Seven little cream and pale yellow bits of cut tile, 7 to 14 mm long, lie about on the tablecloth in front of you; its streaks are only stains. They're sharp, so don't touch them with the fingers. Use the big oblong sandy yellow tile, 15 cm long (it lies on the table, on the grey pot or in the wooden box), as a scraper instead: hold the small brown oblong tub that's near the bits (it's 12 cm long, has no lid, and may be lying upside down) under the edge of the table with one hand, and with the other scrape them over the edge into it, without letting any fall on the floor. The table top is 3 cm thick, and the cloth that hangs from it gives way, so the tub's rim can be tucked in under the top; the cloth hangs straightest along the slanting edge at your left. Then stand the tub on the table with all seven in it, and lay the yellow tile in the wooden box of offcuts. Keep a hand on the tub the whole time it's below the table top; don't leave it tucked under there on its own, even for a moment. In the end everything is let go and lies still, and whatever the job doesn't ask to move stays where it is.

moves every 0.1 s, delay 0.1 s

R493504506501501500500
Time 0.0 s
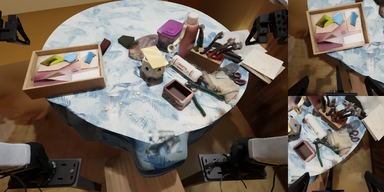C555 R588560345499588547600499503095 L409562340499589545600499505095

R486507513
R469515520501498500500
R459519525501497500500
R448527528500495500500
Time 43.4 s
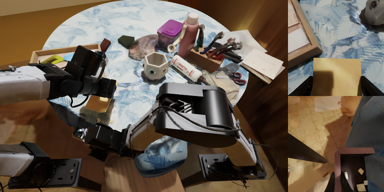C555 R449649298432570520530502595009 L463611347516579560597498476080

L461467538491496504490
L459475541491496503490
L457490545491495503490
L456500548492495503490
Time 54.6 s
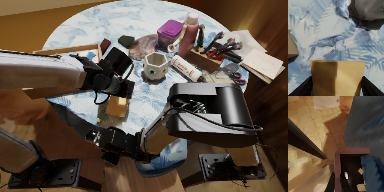C555 R460650296432570521531501595009 L480620346514585550597498475080

hold
hold
L501506501501500499490
L503511502501499498490
L500518500
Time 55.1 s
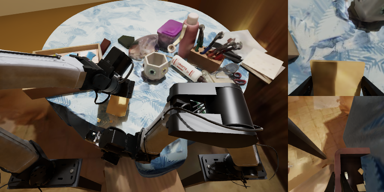C555 R460650296432570521531501595009 L480620346515584551597498476080

L498523497498499501490
L495522490498499502490
L494517485498499502490
L493512481
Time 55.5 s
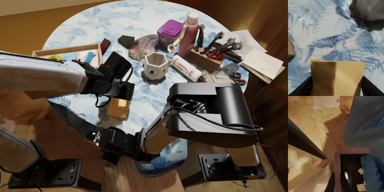C555 R460650296432570521531501595009 L479624346515584552597497477080

L493506481
L492506478
L491507478
L491507478
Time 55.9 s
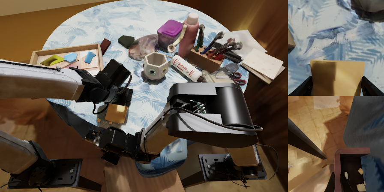C555 R460650296432570521531501595009 L478625340515584552597497477080

L490507478
L490508477497499502490
L490508477497499502490
L487510474496500504490
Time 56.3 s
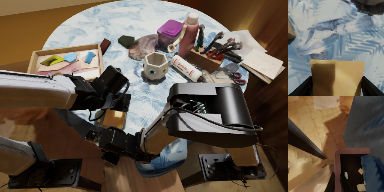C555 R460650296432570521531501595009 L477625335516583553597496477080

L484511471495501506490
L487501482495502506490
L492488494495503506490
R493501505501501499491 L502471513498506502490
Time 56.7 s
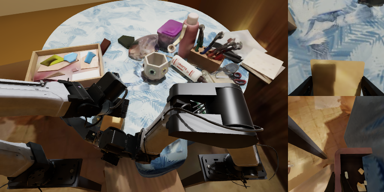C555 R460650295432571520530501595009 L475625330515584552597498476080

R486503508501501498491 L513456527502510498490
R476502510 L504468536504511497490
R474506512 L492487536504513499490
R478511513501501497491 L482508529502512502490
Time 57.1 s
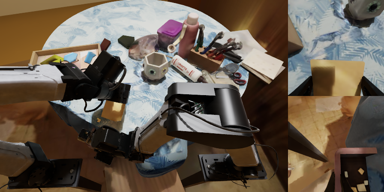C555 R453647295430569520530502596009 L477613340519581555596496472080

R482512513501501497491 L483516524501511502490
R491513509500500496491 L493518511499511502490
R498512506500500496491 L500514503498509501490
R503512504500499496491 L506508499498508500490
